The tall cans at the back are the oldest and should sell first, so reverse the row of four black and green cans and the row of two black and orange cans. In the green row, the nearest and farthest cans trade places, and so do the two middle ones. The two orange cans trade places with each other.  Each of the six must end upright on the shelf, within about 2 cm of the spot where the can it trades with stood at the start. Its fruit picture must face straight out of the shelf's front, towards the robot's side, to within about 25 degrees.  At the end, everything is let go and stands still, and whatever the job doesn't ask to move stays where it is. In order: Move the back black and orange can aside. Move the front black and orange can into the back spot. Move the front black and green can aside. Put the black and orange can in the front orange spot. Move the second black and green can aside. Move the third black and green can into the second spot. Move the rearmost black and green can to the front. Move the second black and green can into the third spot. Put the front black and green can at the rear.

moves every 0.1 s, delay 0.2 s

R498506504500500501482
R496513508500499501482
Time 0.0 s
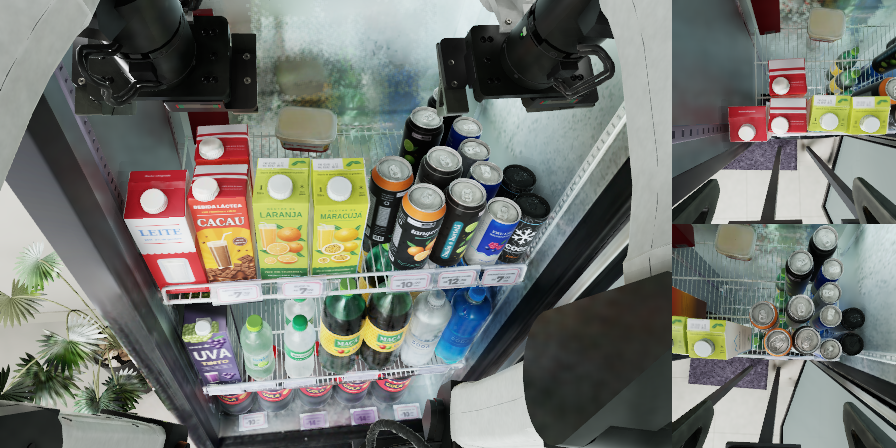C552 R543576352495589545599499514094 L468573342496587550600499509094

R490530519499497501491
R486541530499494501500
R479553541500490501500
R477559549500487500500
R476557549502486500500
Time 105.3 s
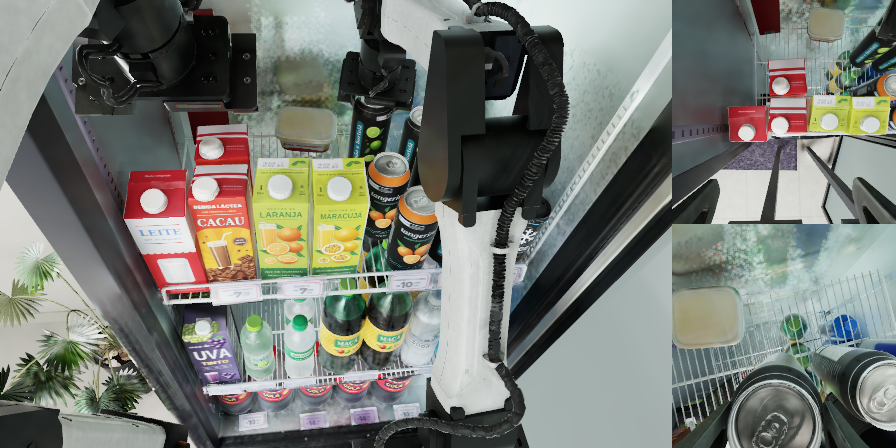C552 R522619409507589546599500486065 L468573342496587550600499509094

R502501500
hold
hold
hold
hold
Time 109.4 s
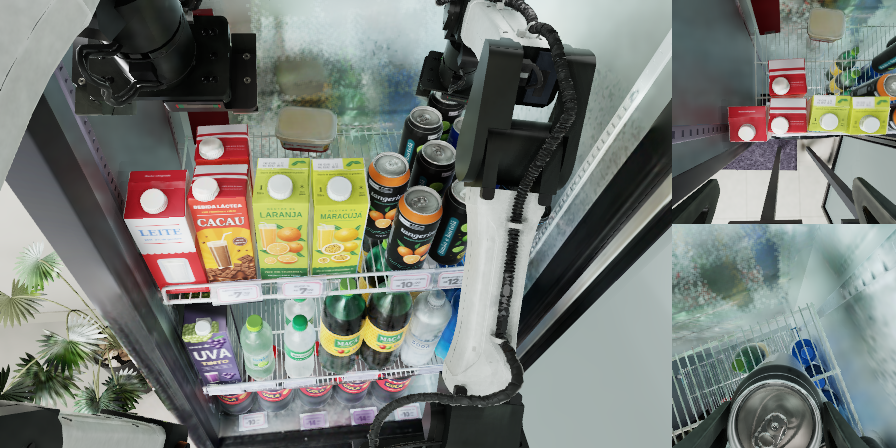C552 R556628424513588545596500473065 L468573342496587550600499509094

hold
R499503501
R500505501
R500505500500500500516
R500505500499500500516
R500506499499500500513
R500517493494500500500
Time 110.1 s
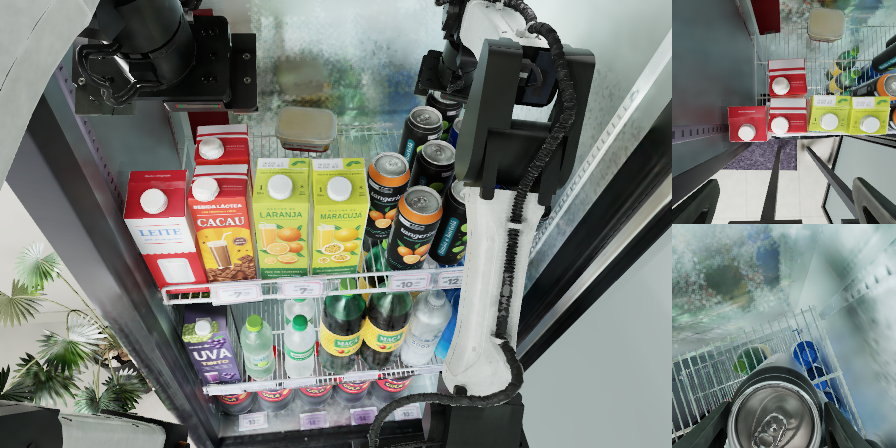C552 R556625426513586550596501474079 L468573342496587550600499509094

R500528490491500500500
R500533488489500500500
R499527485488500501500
R498521482486500501500
R498503483487500501500
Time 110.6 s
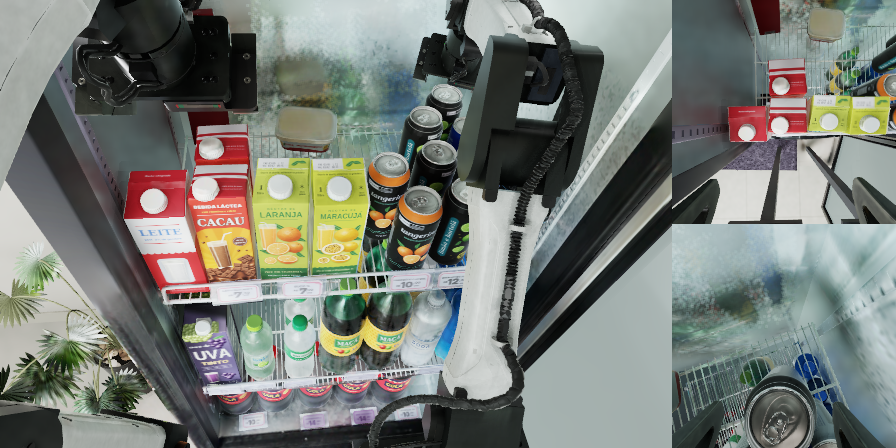C552 R556621427513584553597502474079 L468573342496587550600499509094

R498485486490500501500
R496475473492497501500
R493475457491495501500
R490476437490492501500
R489461428493489501500
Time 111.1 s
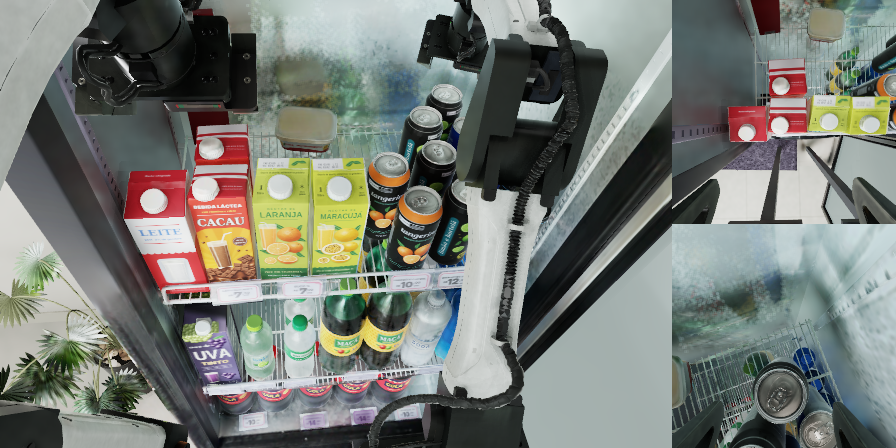C552 R555612422512587548597500475079 L468573342496587550600499509094

R487455425497487501500
R487457425498485501500
R488469424496484501500
R488477424494484501500
R487481423493485501500
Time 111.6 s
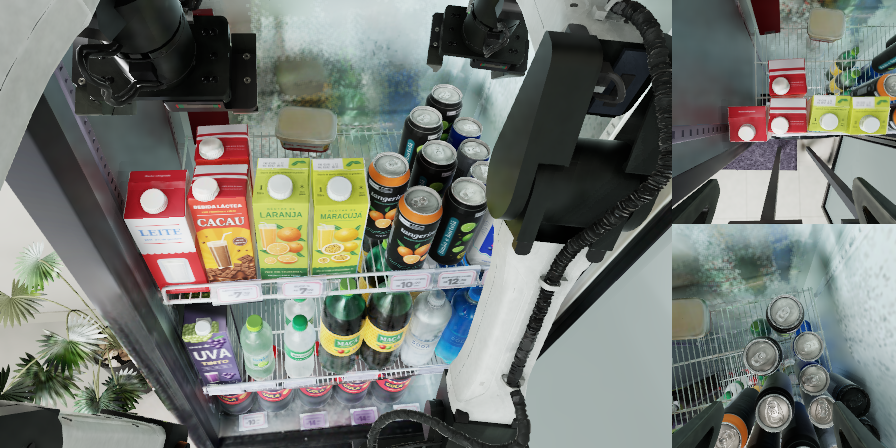C552 R550592394505587550600499491079 L468573342496587550600499509094

R488481421493486501500
R490482424493488501500
R490484428493490501500
R492492438492493502500
R493498447491495502500
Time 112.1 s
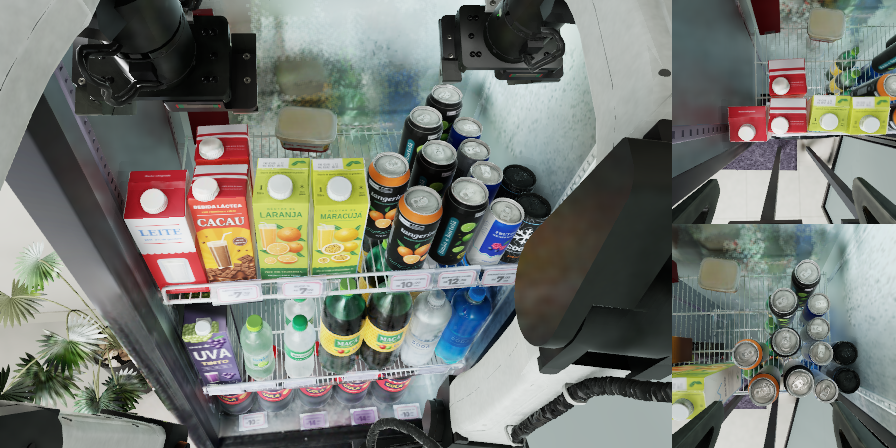C552 R545578367498585552600498509079 L468573342496587550600499509094

R496505461490497502500
R497508471491499502500
R499510482492500502500
R500510488493500502500
R500510491494500502500
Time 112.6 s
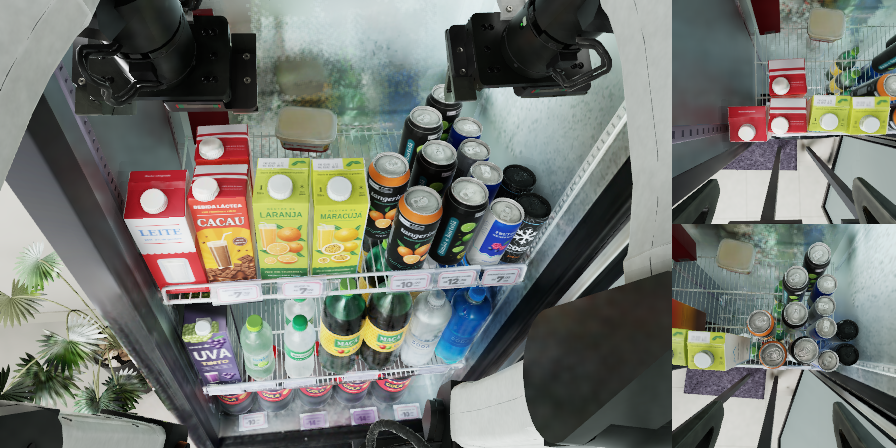C552 R543574354495586550599498513079 L468573342496587550600499509094

R500509492494500502500
R500509493494501502500
R500509493494501502500
R501508494495501502500
R501507496496501502500
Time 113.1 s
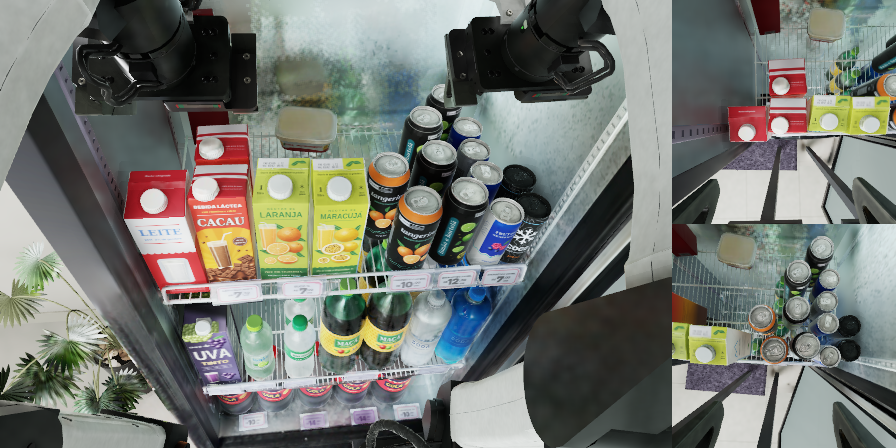C552 R543574353495588548599498514079 L468573342496587550600499509094

R501505498
R500504500
R500502501
R500502502
R500502502
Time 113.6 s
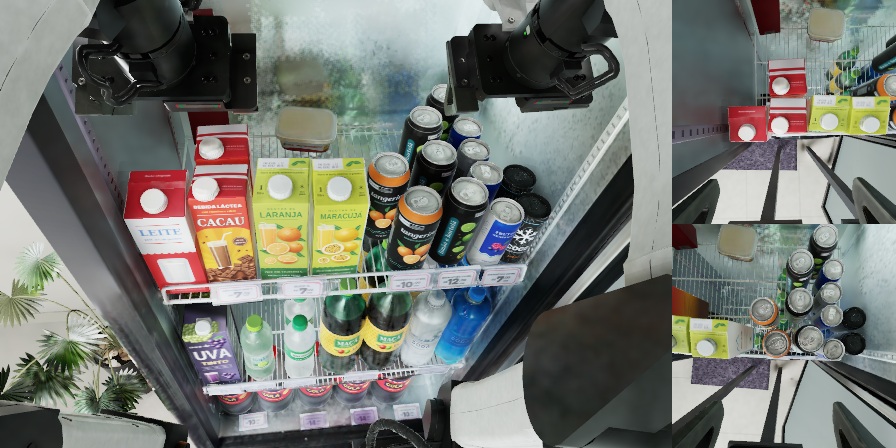C552 R543575352494589546599500513079 L468573342496587550600499509094

R500502502
hold
hold
hold
hold
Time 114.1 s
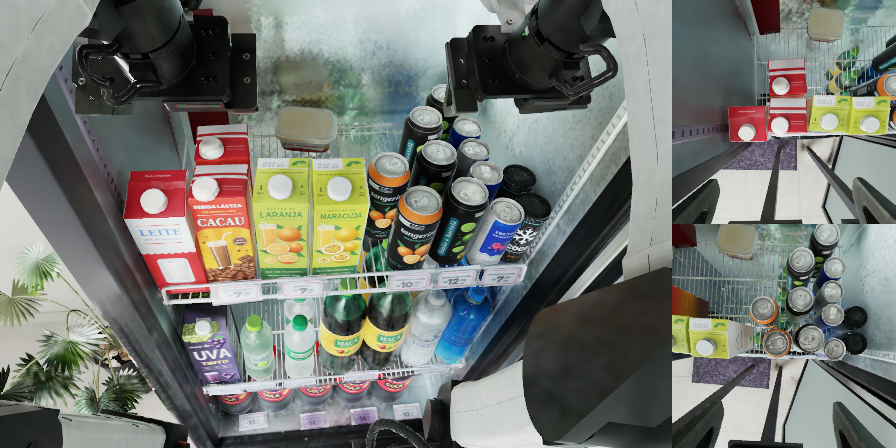C552 R543576352493589545599501513079 L468573342496587550600499509094

hold
hold
hold
hold
hold
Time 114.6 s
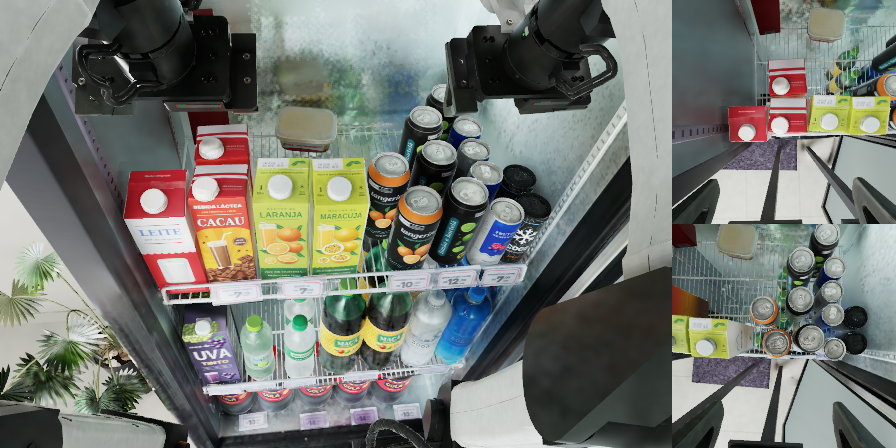C552 R543576352493589545599501513079 L468573342496587550600499509094

hold
hold
hold
hold
hold
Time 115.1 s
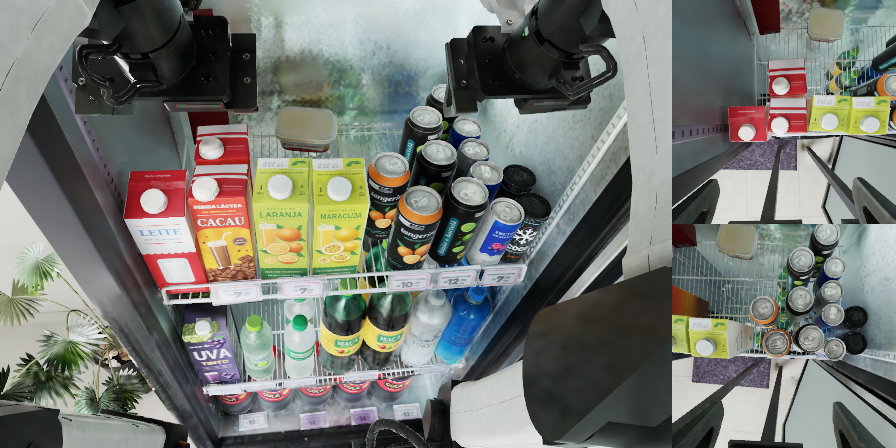C552 R543576352493589545599501513079 L468573342496587550600499509094

done
